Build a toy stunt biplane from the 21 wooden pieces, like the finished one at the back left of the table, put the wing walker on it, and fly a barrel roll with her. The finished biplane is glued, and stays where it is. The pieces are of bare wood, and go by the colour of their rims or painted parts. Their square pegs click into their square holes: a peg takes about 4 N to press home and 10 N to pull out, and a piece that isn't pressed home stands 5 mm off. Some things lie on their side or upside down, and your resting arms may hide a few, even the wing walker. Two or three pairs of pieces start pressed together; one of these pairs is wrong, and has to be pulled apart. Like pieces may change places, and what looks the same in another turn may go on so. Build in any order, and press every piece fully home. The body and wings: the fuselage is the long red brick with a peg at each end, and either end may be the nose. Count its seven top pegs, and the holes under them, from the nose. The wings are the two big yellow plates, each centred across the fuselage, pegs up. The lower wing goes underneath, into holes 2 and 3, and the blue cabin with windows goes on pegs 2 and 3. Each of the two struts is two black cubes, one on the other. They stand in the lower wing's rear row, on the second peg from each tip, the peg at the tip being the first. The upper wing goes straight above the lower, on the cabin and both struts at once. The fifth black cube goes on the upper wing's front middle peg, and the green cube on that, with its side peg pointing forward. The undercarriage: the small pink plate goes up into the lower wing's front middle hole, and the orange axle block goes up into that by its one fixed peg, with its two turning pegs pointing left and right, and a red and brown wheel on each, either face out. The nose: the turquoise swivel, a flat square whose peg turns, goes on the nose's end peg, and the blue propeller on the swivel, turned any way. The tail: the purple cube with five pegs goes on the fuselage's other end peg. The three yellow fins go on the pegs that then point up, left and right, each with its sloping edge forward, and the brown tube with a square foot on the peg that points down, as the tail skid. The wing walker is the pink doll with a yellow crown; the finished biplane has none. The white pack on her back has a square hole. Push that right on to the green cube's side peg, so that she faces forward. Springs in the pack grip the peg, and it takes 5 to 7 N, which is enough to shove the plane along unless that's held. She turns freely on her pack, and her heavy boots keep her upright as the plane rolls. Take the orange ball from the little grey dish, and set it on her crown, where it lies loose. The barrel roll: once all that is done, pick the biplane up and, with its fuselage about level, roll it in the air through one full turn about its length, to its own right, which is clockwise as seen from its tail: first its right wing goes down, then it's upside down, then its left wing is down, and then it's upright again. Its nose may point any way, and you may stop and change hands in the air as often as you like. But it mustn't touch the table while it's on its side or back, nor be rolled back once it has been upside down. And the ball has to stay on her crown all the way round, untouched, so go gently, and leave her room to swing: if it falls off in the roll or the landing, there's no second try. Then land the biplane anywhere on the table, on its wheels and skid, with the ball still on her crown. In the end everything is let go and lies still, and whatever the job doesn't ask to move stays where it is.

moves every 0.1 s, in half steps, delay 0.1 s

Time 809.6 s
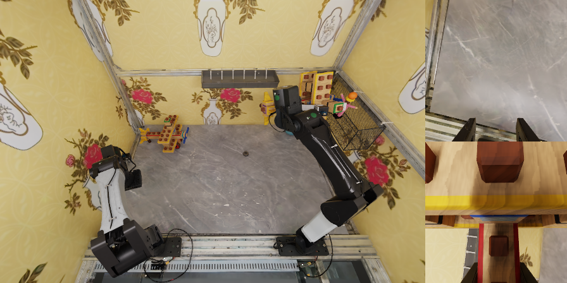C550 R579610394549531581510591459031 L413676342494597525597499526037

R547362466551524503490
R553350463555526502490
R548364464550524502490
R556344464558528503490
